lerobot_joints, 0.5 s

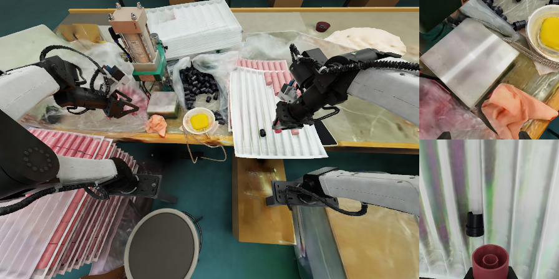R joints 21 71 56 -67 -10 20, 194 -204 124, 6 21 -97, 3 -98 -21, 22. L joints 28 73 51 -55 43 68, 262 317 141, 46 -53 -72, -73 -68 4, 53. Camera -86 1 555, 46 5 -89, 5 -100 -3
{"right_j1.pos": 20.8, "right_j2.pos": 71.0, "right_j3.pos": 56.2, "right_j4.pos": -67.4, "right_j5.pos": -10.2, "right_j6.pos": 20.3, "right_grip.pos": 23, "left_j1.pos": 27.7, "left_j2.pos": 72.9, "left_j3.pos": 51.0, "left_j4.pos": -55.3, "left_j5.pos": 42.6, "left_j6.pos": 68.4, "left_grip.pos": 56}

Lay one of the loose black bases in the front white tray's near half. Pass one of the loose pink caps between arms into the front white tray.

{"right_j1.pos": 22.9, "right_j2.pos": 70.0, "right_j3.pos": 52.2, "right_j4.pos": -67.8, "right_j5.pos": 1.5, "right_j6.pos": 21.6, "right_grip.pos": 12, "left_j1.pos": 37.8, "left_j2.pos": 82.7, "left_j3.pos": 59.0, "left_j4.pos": -61.3, "left_j5.pos": 36.0, "left_j6.pos": 74.1, "left_grip.pos": 56}
